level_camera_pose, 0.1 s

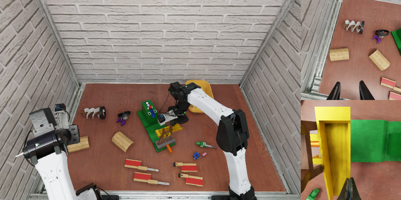R 121 788 482, -25 96 -13, -42 1 91, 3. L -310 618 338, -12 79 60, 98 0 20, 28. Camera 901, 0 77 63, 100 0 0
R530697371475596487458501591003 L423655335488579560598500520028

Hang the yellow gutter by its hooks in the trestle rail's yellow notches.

R530697371475596487458501591000
